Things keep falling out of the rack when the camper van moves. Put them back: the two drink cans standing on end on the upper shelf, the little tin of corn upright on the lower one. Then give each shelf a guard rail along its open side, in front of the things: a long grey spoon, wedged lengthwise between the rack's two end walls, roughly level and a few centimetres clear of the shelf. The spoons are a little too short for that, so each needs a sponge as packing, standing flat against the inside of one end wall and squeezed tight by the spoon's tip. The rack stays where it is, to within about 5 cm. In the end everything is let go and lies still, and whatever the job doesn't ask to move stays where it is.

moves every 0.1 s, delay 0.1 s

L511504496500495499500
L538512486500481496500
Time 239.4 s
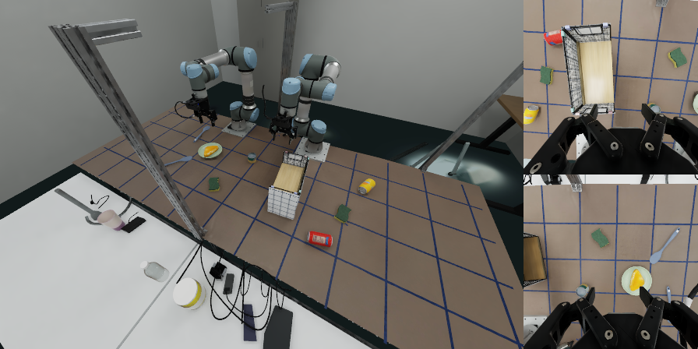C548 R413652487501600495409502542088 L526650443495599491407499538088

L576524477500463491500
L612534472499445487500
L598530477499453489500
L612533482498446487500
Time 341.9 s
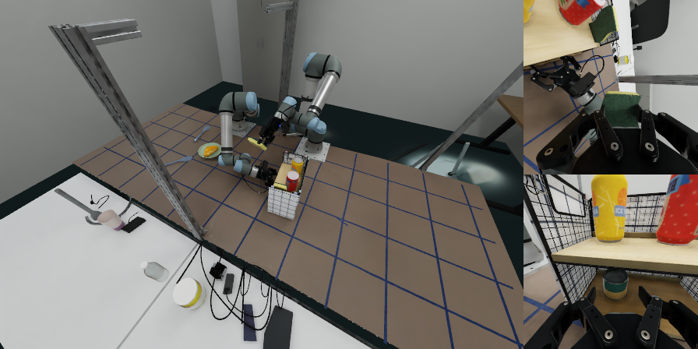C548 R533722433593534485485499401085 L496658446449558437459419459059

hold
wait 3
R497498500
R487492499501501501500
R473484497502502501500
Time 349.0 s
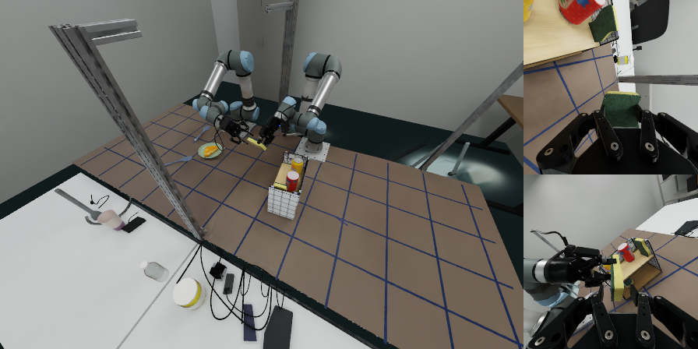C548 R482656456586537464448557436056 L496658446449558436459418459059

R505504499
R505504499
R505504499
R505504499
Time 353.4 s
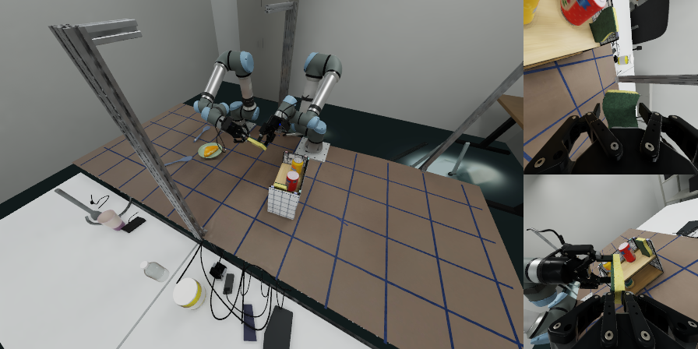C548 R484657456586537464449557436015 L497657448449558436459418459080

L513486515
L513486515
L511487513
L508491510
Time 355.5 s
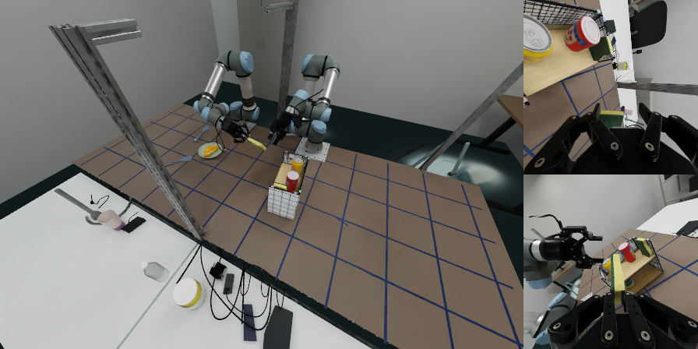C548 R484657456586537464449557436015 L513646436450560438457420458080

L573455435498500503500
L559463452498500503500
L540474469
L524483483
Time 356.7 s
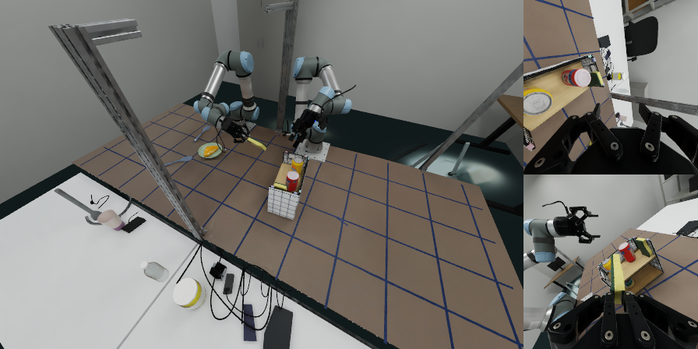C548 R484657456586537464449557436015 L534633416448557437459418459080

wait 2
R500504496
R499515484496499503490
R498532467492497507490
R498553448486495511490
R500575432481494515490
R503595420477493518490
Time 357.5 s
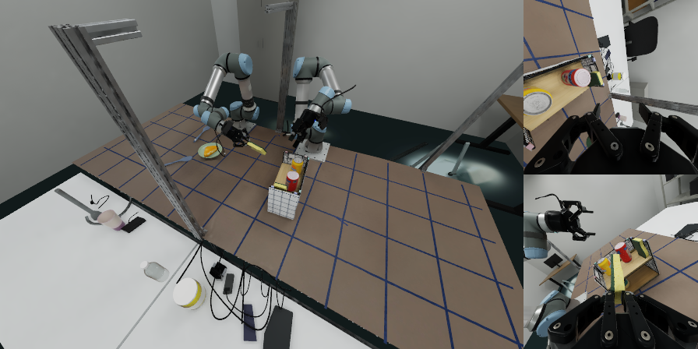C548 R484664449585539464448551432015 L534633416448557437459418459080

R504579436481494515490
R507591434480494516490
R511600436479494517490
R514610437477494518490
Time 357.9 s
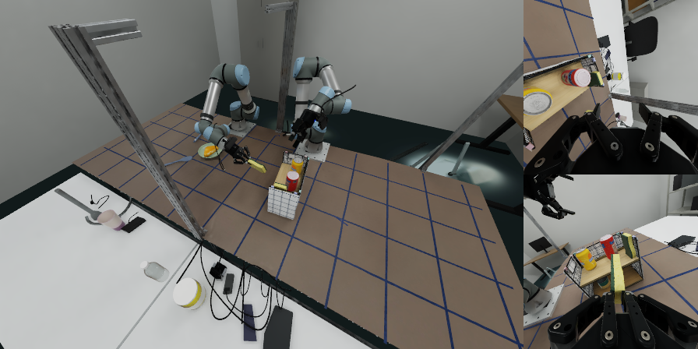C548 R484684432581544461446531422015 L534633416448557437459418459080

R513588451482495514490
R514586458482495513490
R514576467485496511490
R512562474488497509490
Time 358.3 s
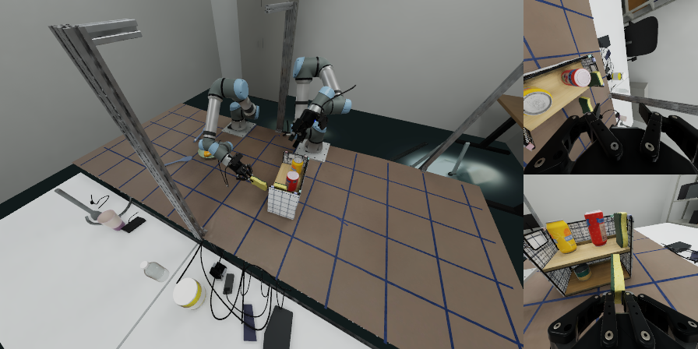C548 R487707419577547457447511416015 L534633416448557437459418459080

R509544483491498506490
R506527490494499504490
R503514495497499502490
R502507497
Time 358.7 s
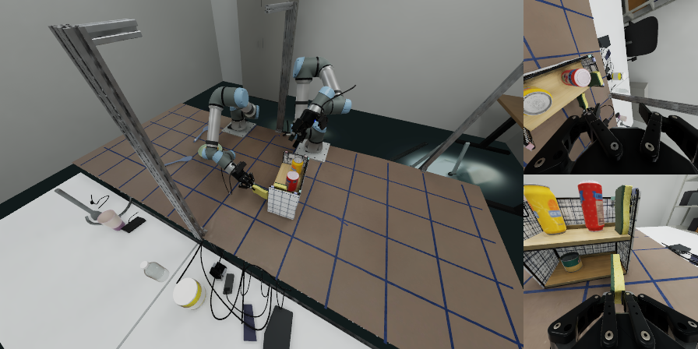C548 R489719414575548455448501415015 L534633416448557437459418459080

R501503499
R501502499
hold
hold
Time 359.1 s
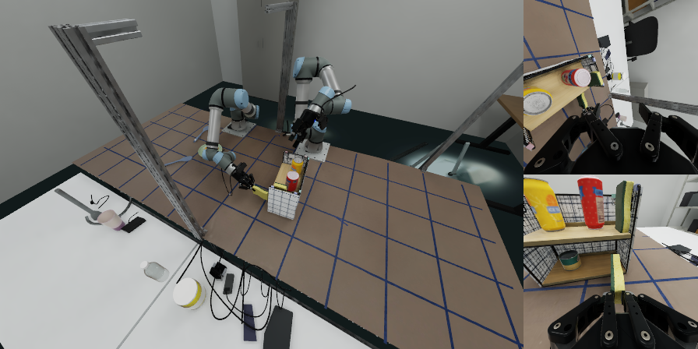C548 R490720414575548455448499414015 L534633416448557437459418459080

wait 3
R505500497
R510501494
R515502491
R517503488
R519503487
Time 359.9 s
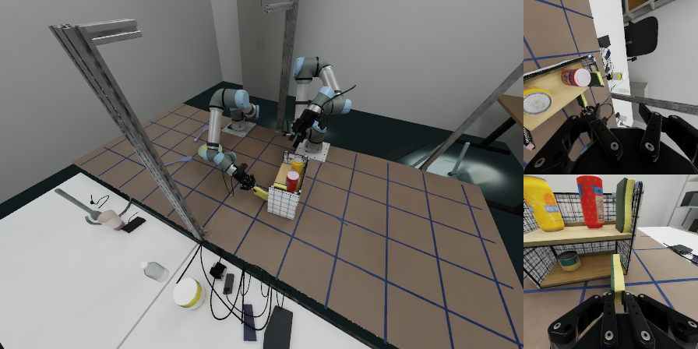C548 R492721412575548455449500414015 L534633416448557437459418459080

R520503486
R520503486
R520503486
R516503489
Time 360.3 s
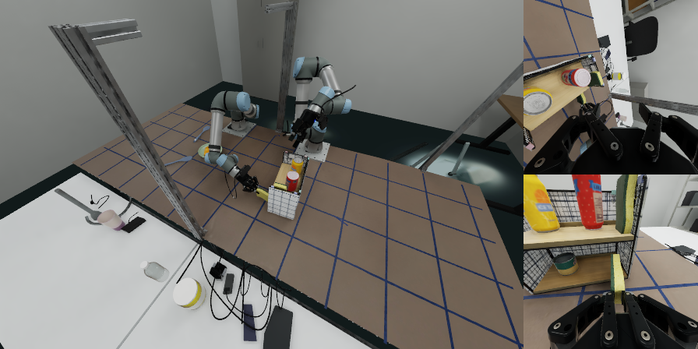C548 R496722409575548455449500414015 L534633416448557437459418459080

R517503489
R517503488
R518503487
R519503487
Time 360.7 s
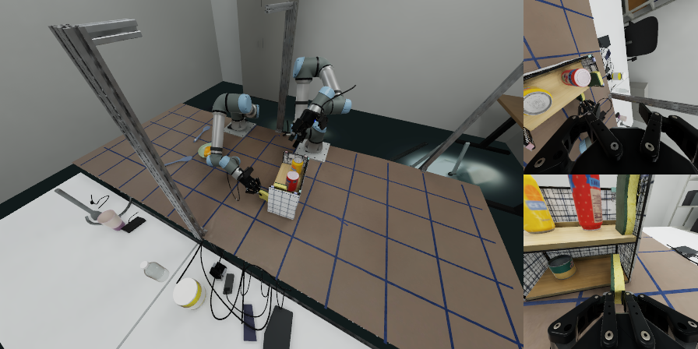C548 R501723406575548455449500414015 L534633416448557437459418459080

R520503486499500499490
R520503486
R520503486
R519503487
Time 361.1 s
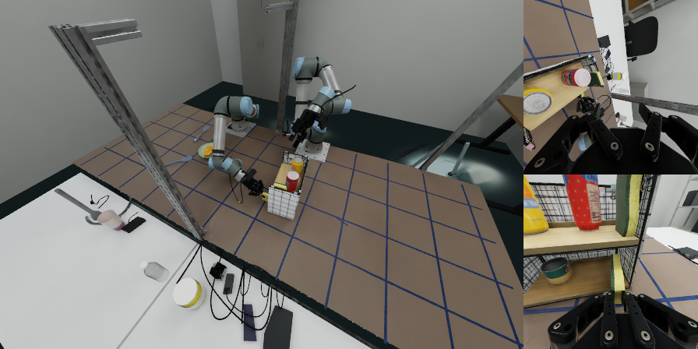C548 R505723403575548455449500414015 L534633416448557437459418459080

R517503489
R516503490
R514503490
R513502491
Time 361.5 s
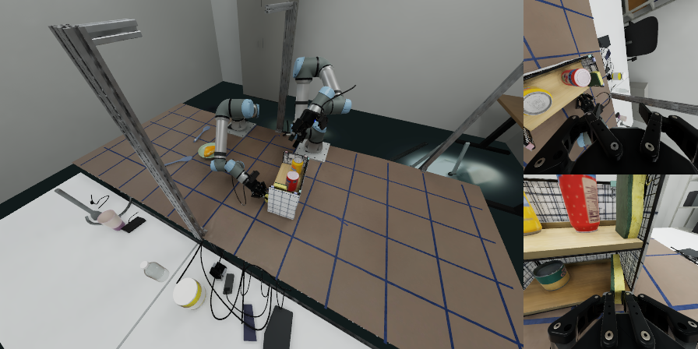C548 R510724400575547455449500414015 L534633416448557437459418459080

R512502491
R512502492
R511502493
R509502494
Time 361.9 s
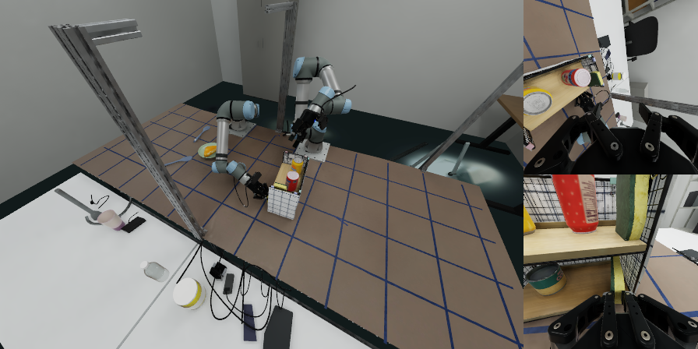C548 R513725398575547455449499414015 L534633416448557437459418459080

R508502494
R507502495
R507502495
R506503496
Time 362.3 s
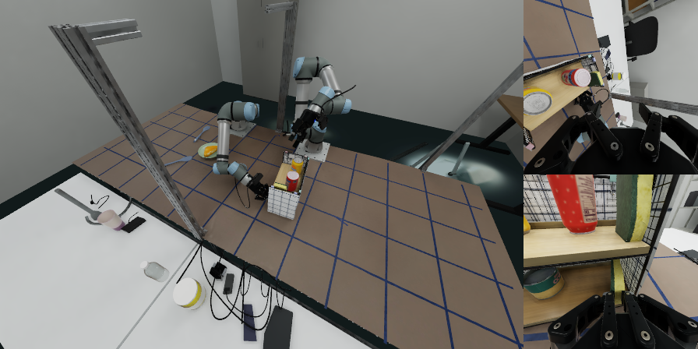C548 R515725397575547455449499414015 L534633416448557437459418459080

R506503496
R505503497
R505502497
R504502498
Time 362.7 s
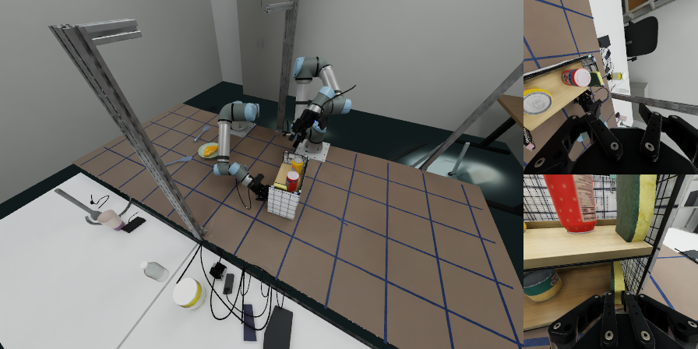C548 R516726396575547455449499414015 L534633416448557437459418459080

R504502498
R503502498
R503502498
R503501498
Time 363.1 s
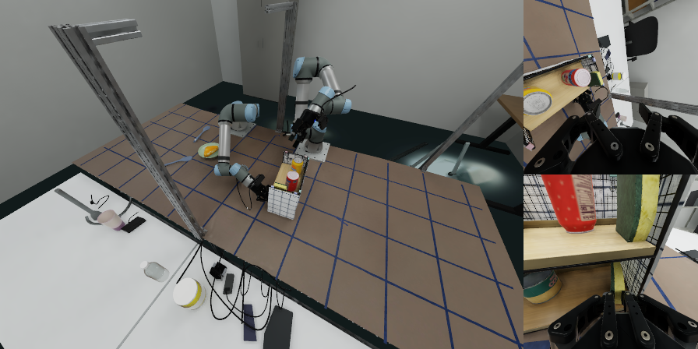C548 R517726395575547455449499414015 L534633416448557437459418459080

R503501498
R503501498
R503502498
R503502498
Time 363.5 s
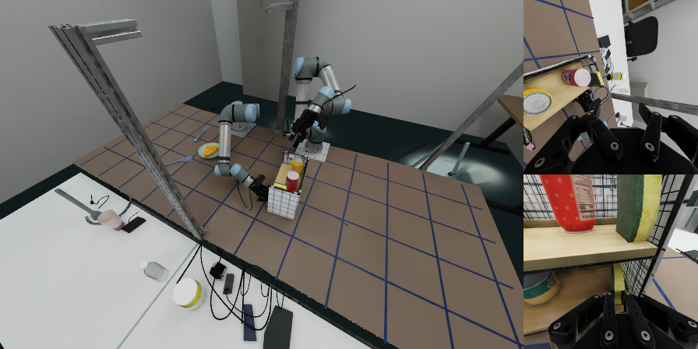C548 R518727395575547455449499414015 L534633416448557437459418459080

R503502498
R503501498
R502501499
hold
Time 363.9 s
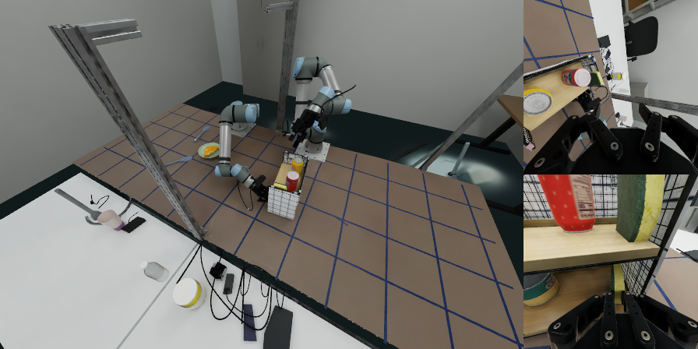C548 R519727394575547455449499414015 L534633416448557437459418459080

hold
hold
hold
R500500500500500500517
R500500500500500500517
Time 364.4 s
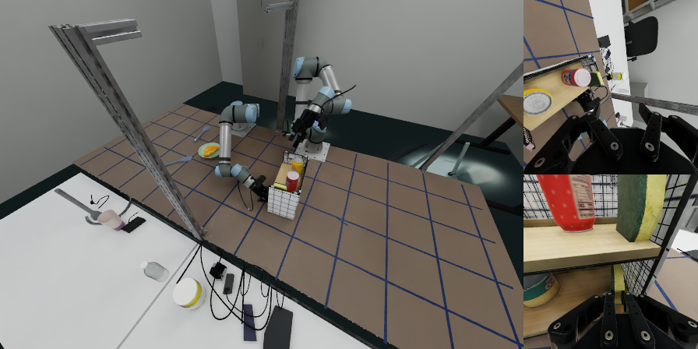C548 R519727394575547455449500414015 L534633416448557437459418459080

R500500500500500500517
R500500500500500500517
R500500500500500500509
hold
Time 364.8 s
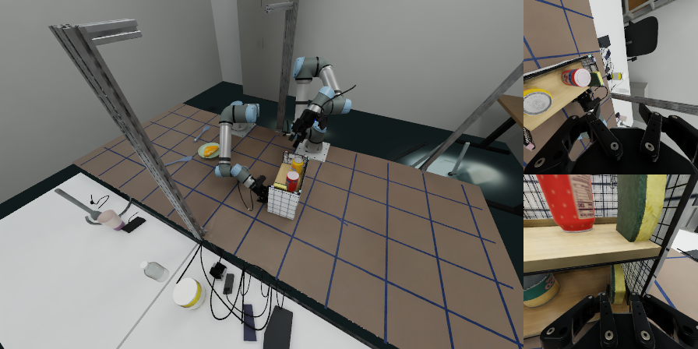C548 R519727394575547455449500414031 L534633416448557437459418459080

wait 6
R495497502
R491494505
R488492507
R485489508
R485488508
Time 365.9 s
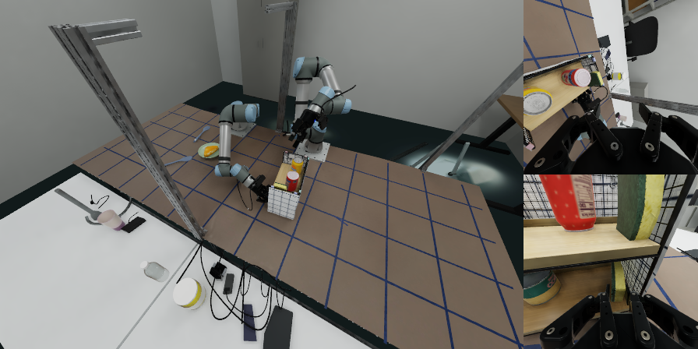C548 R518727395575548455449500414031 L534633416448557437459418459080

R485489508
R486489507
R487490506
R488491506
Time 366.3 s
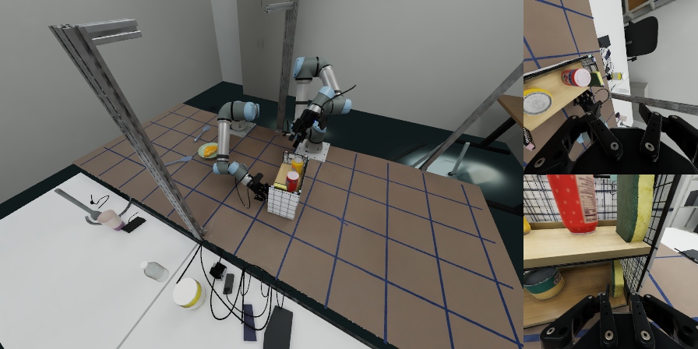C548 R515725397575548455449500414031 L534633416448557437459418459080

R489491505
R490492505
R491492504
R492493504
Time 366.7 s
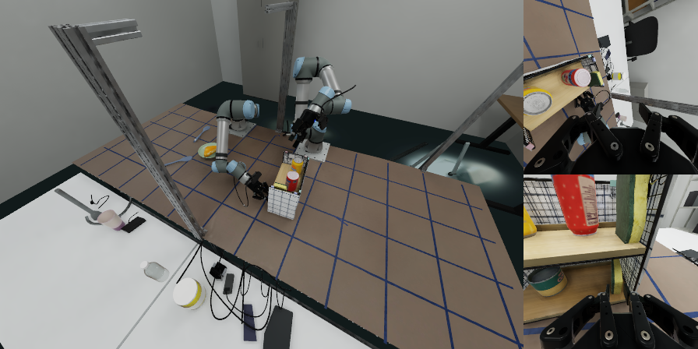C548 R512723399575548455449500414031 L534633416448557437459418459080

R493493503
R493494503
R494495502
R493490503
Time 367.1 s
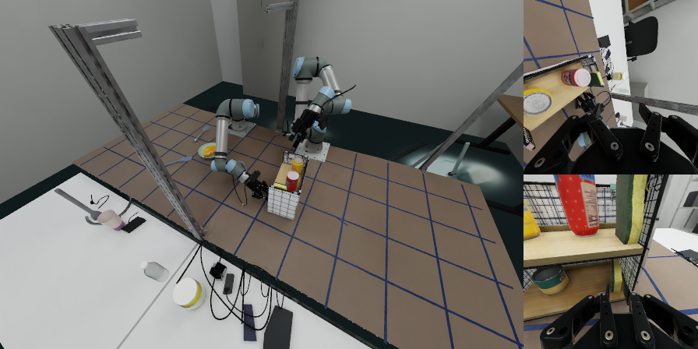C548 R511722400575547455449500414031 L534633416448557437459418459080

R492485504
R493486503
R495488503
R496492502
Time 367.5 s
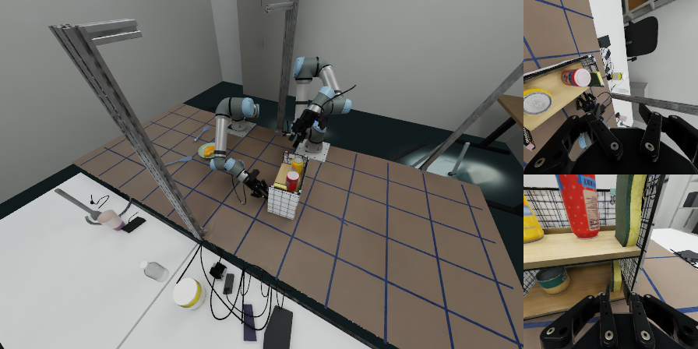C548 R509720400575547455449500414031 L534633416448557437459418459080

R497495501
R498496500
R498497500
R499497500
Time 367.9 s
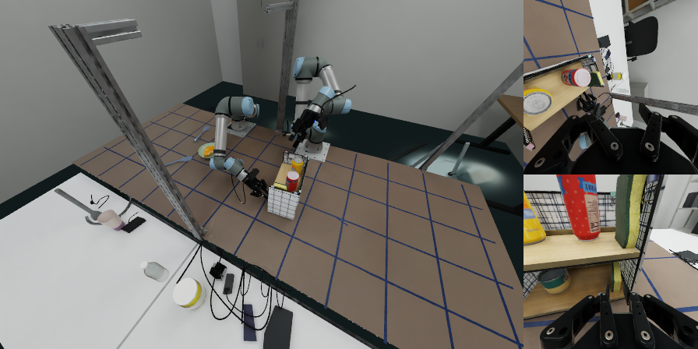C548 R509719401575547455449500414031 L534633416448557437459418459080

R499498500
hold
hold
hold
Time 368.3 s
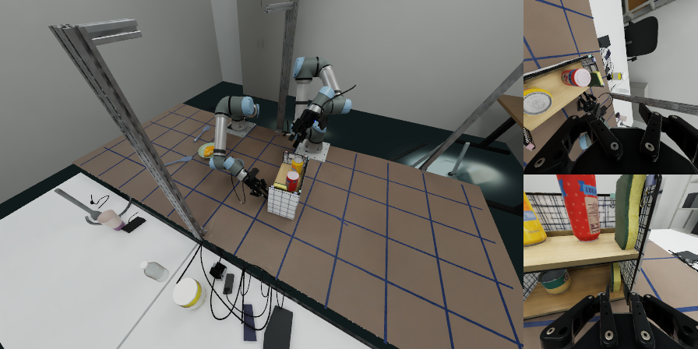C548 R508719401575547455449500414031 L534633416448557437459418459080

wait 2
R489502497502503500500
R456504490508510501500
R406508482517522502500
R345512480528536503500
R362511485525532503500
R394508491519525502500
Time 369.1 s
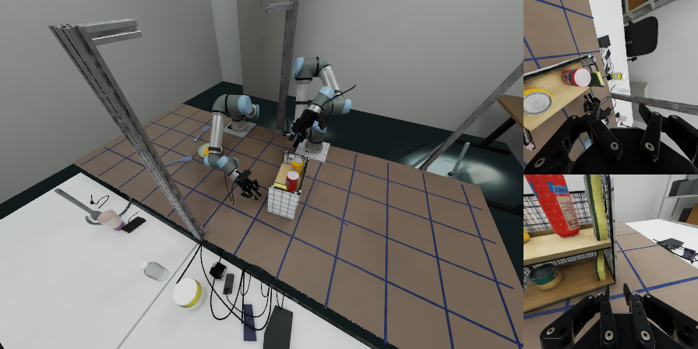C548 R490720397567554450436508423031 L534633416448557437459418459080

R359511502524533502500
R390508504519526501500
R328512522529541501500
R361510521523533501500
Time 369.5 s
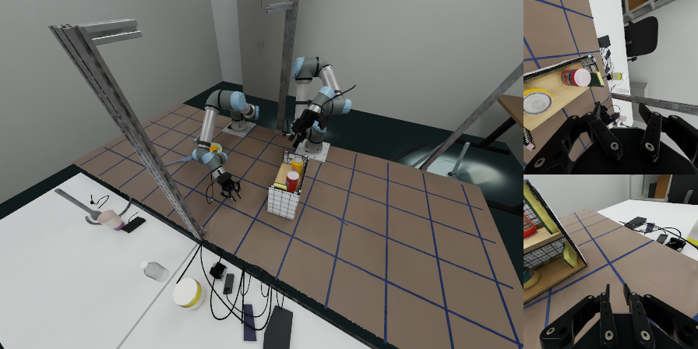C548 R455723396551566446417521448031 L534633416448557437459418459080

R393507520518526501500
R350509544525537501500
R382507538520529500500
R325508575530546500500
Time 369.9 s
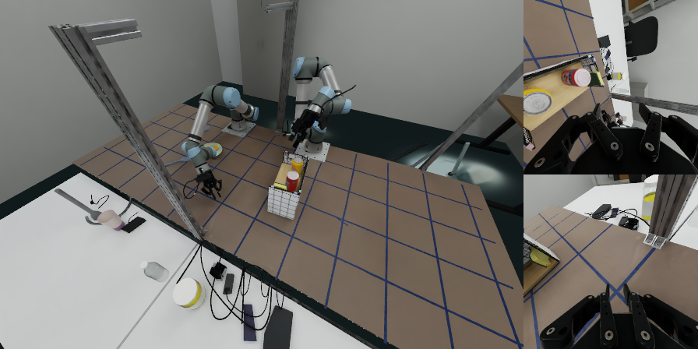C548 R422725403536577447407528477031 L534633416448557437459418459080

R361506564524537500500
R395504553519529500500
R365503586525539500500
R396502570520530500500
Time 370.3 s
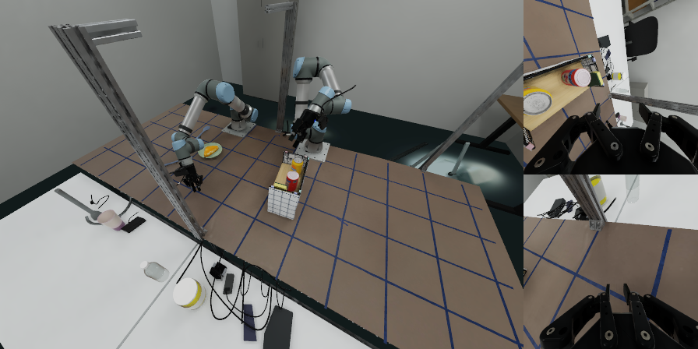C548 R389726417521587455405529511031 L534633416448557437459418459080

R358499615528545500500
R390499595522535500500
R419498574516527500500
R405495604521534500500
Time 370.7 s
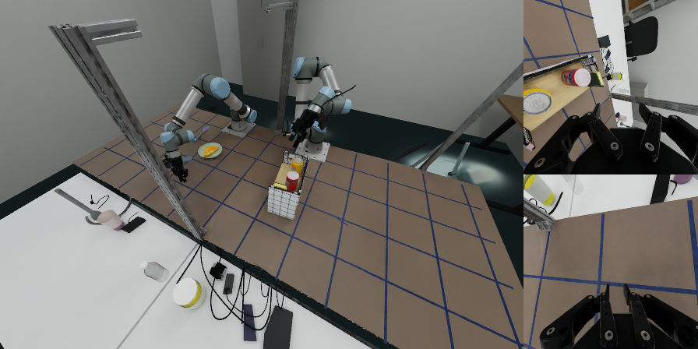C548 R363727437510594467412524542031 L534633416448557437459418459080

R429496582516527500500
R411492617522536500500
R433493593517528500500
R429490612520533500500
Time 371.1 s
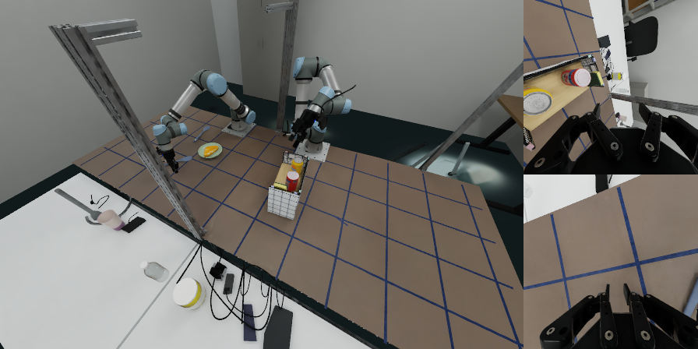C548 R343725459503598480426516565031 L534633416448557437459418459080

R436488613519532500500
R452490590515525500500
R464491573512520500500
R479494546508512500500
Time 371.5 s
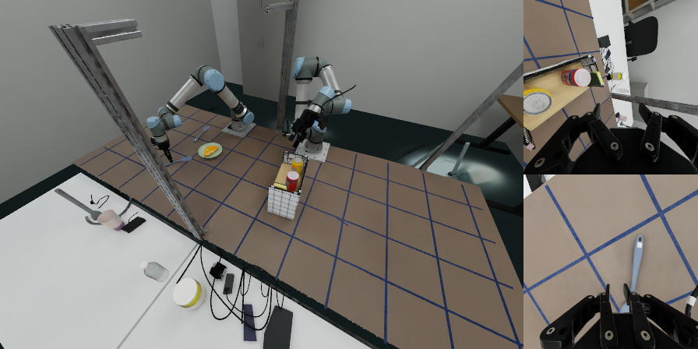C548 R328723484500600495445505583031 L534633416448557437459418459080

R488497527505507500500
R494498515503504500500
R497499507
R498500504
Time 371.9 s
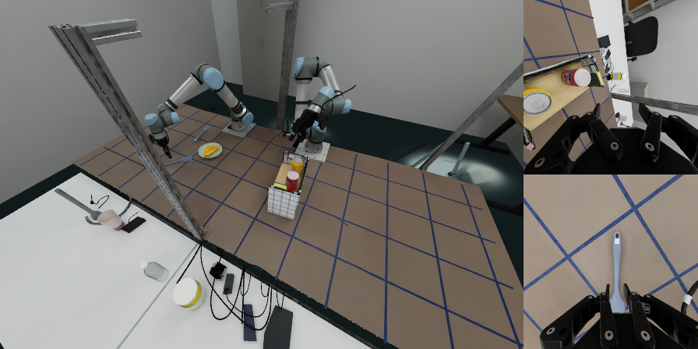C548 R324722493500600500451500587031 L534633416448557437459418459080

R499500502
hold
hold
hold
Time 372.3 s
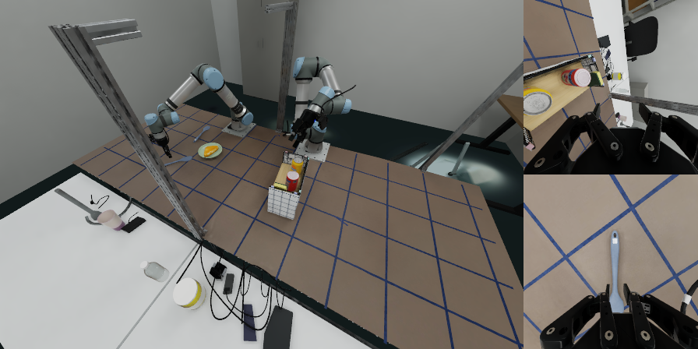C548 R324722494500600500452500588031 L534633416448557437459418459080

hold
R500506499500500500505
R500512499500500500505
R500518499500500500505
R500524500500500500505
R500526500
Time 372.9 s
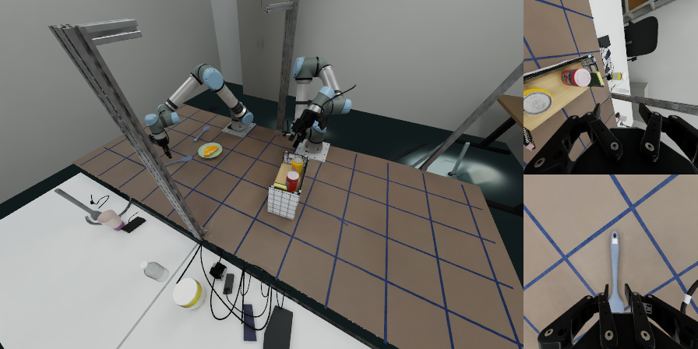C548 R323723493500600500452500588036 L534633416448557437459418459080

R500527500
R500527500
R500527500
R500523500
